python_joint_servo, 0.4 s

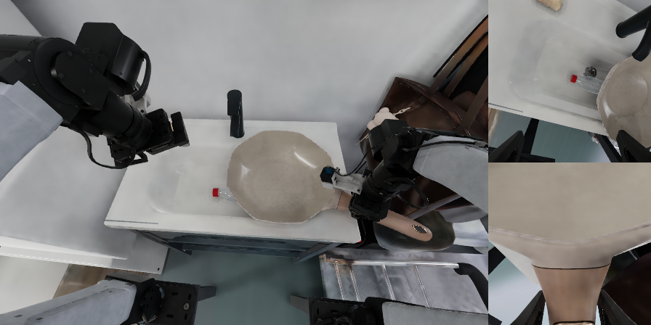R joints -5 90 55 -57 3 -67, 247 -257 58, -4 -5 -100, 89 -46 -2, 53. L joints -5 78 79 -74 1 -28, 282 203 221, 30 -4 -95, 37 -92 16, 95. Camera 55 1 560, 52 8 -85, 9 -100 -4
right.servo_j([-0.080, 1.578, 0.963, -0.995, 0.054, -1.177])
right.gripper.move(0.053)
left.servo_j([-0.083, 1.364, 1.381, -1.285, 0.020, -0.494])
left.gripper.move(0.095)

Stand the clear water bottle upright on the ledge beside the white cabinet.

right.servo_j([-0.230, 1.509, 1.061, -1.134, 0.227, -1.290])
right.gripper.move(0.011)
left.servo_j([-0.305, 1.532, 1.120, -0.946, -0.001, -1.359])
